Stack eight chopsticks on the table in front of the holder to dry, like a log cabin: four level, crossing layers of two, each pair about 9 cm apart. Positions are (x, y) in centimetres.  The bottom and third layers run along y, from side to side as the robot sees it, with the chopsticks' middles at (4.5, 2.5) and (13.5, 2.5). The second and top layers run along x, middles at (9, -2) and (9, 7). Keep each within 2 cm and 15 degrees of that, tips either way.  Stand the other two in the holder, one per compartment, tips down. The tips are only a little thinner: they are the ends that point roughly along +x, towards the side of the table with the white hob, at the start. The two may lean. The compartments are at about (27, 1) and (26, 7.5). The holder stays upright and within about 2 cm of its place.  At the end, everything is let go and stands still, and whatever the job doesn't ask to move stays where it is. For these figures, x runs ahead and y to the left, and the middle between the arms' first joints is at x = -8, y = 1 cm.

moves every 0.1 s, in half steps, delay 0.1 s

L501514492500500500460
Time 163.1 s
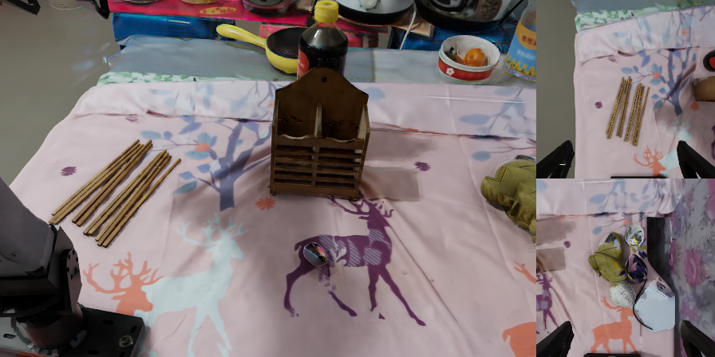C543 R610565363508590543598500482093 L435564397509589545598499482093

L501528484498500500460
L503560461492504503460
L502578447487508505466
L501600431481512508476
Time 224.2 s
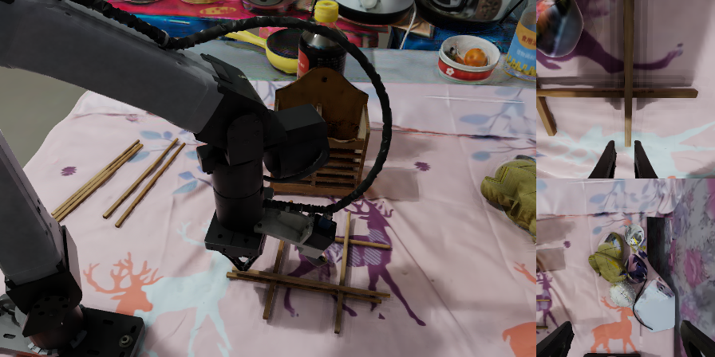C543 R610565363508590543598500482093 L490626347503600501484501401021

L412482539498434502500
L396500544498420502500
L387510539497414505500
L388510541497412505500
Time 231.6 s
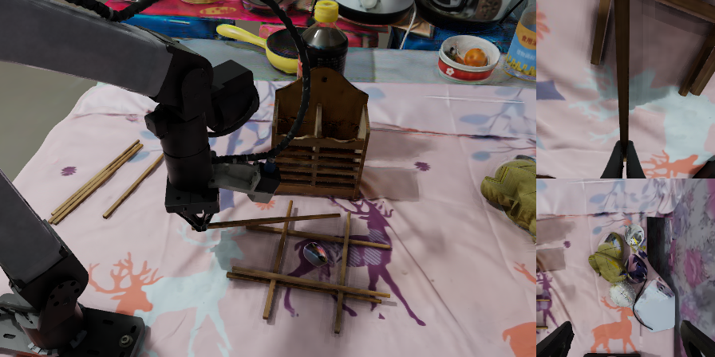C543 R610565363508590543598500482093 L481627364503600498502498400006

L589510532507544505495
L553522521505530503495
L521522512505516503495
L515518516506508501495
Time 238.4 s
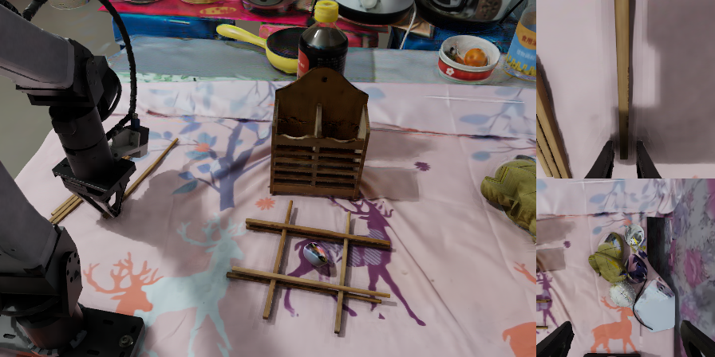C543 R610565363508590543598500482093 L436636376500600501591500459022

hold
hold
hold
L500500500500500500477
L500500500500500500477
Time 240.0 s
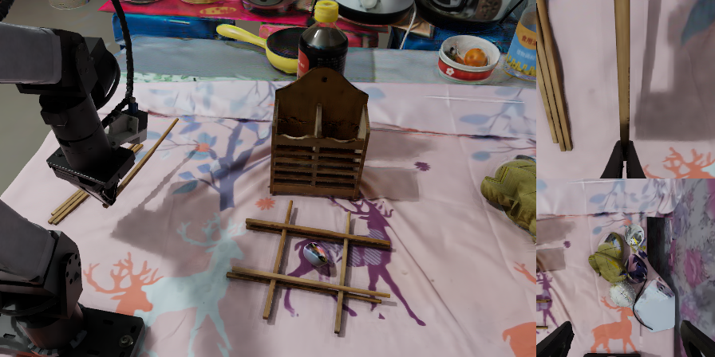C543 R610565363508590543598500482093 L443625369503599512591502458006

L613496373485476495494
L613498384482466499494
L603500387482458501494
L603500396487452498495
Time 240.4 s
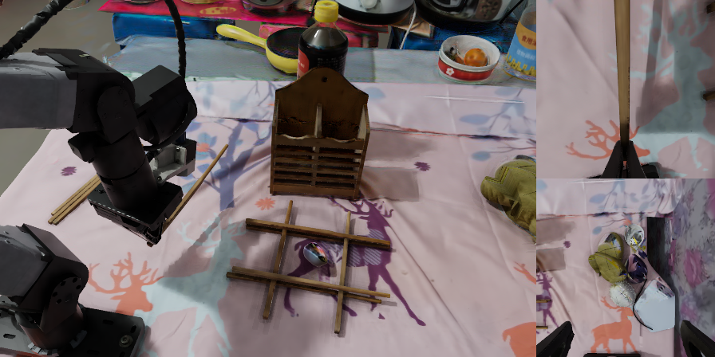C543 R610565363508590543598500482093 L464625348506600504589497455006

L610496404493452495495
L628492421497454492494
L643490435499456492494
L641488472501460494494
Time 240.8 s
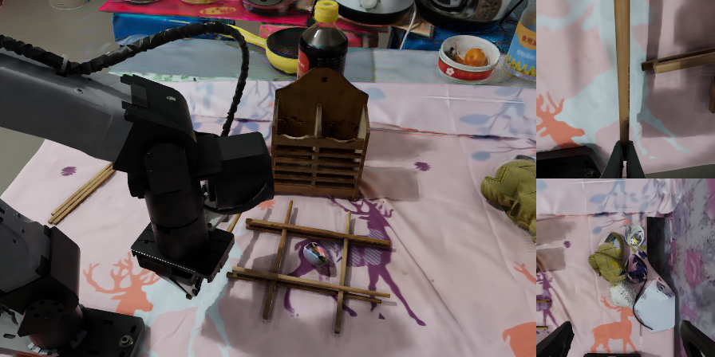C543 R610565363508590543598500482093 L480627332500600499594500467006

L631490496501466496494
L591502510502476498494
L557512512504486497494
L526514507504492497494
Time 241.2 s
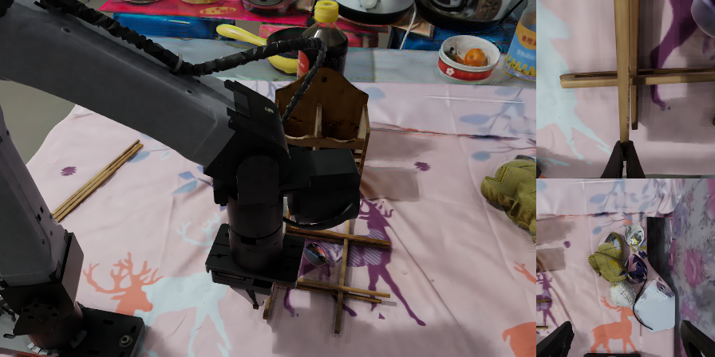C543 R610565363508590543598500482093 L496629332500600499598500479006

L515512505504496497494
L511506504
L507502505
L503502504
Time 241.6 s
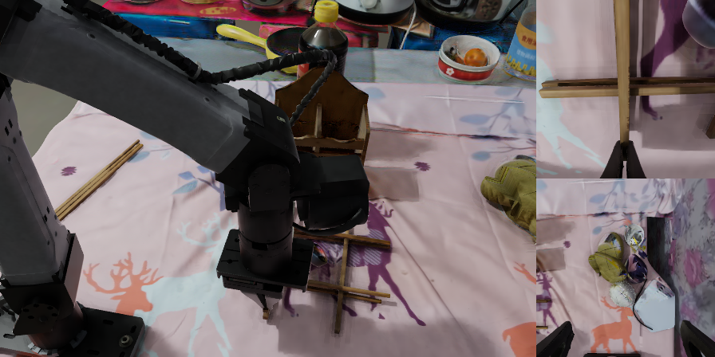C543 R610565363508590543598500482093 L498630332501600499598498480006

hold
hold
hold
hold
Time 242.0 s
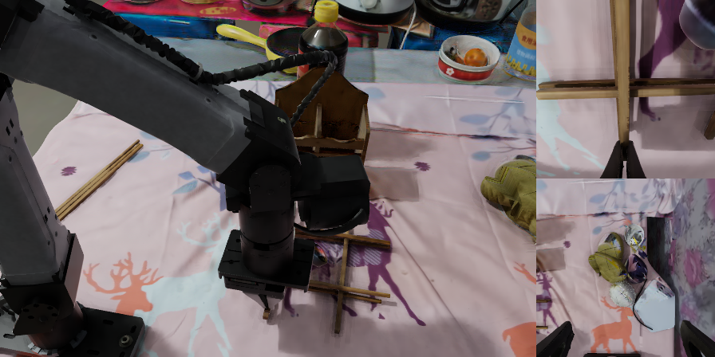C543 R610565363508590543598500482093 L499630332502600499598498480006

hold
hold
hold
hold
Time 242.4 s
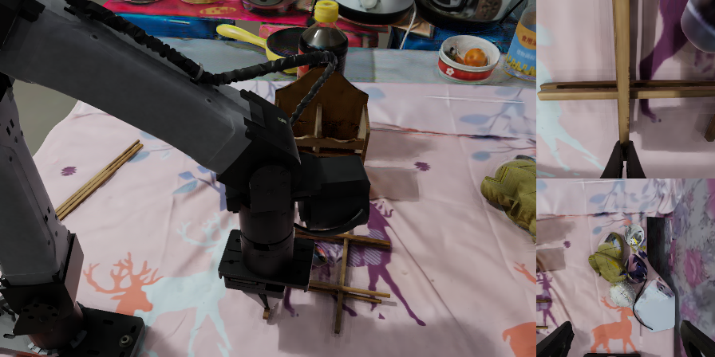C543 R610565363508590543598500482093 L498631332501600500598499481006

hold
hold
hold
L498498500498500500514
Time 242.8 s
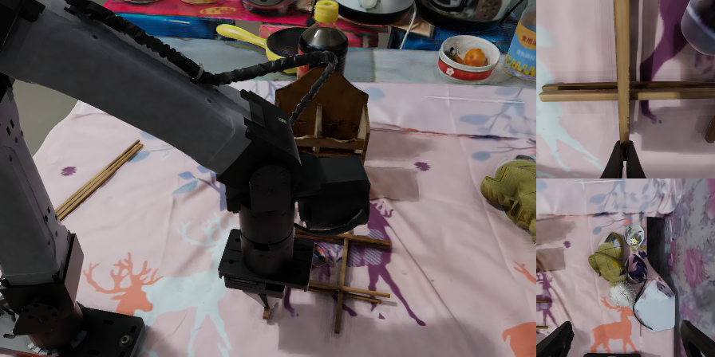C543 R610565363508590543598500482093 L498631333501600500598499481006

L498498500498500500511
L500498498498500500509
hold
hold
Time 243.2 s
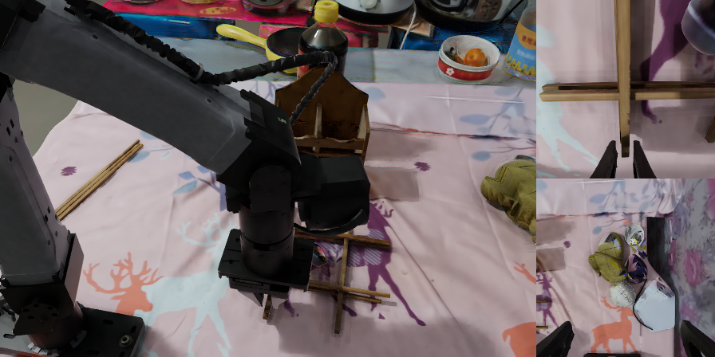C543 R610565363508590543598500482093 L498631333501600500598499481017

hold
L500482498
L500468498
L479458510500502500500
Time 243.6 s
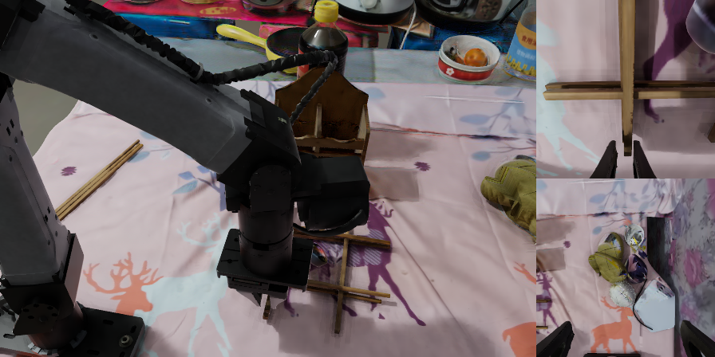C543 R610565363508590543598500482093 L498630333499600500598501481017

L459454520502504498500
L417464538502508502500
L383480548505512505500
L355498553506516509500
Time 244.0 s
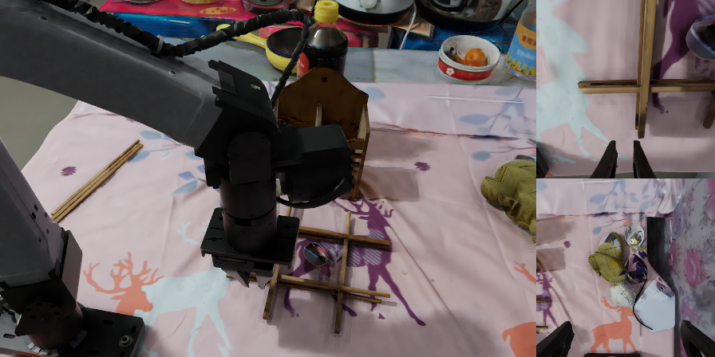C543 R610565363508590543598500482093 L489624338502600501598499481017

L349502554508520509500
L354500557510524508500
L357498561510528508500
L356500559508532513500
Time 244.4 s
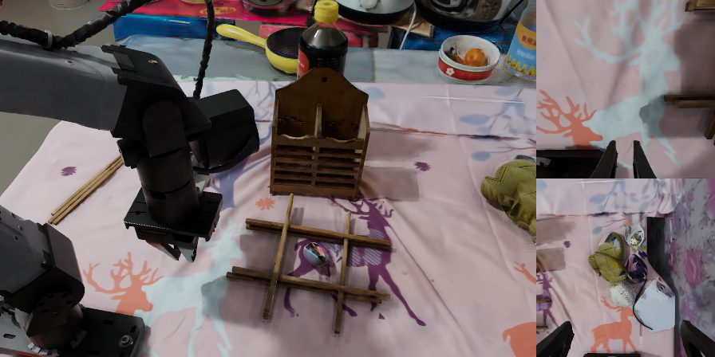C543 R610565363508590543598500482093 L466623348500600504598501480017

L354502557507534515500
L355504553507540515500
L360506554508542513500
L364506556508548513500
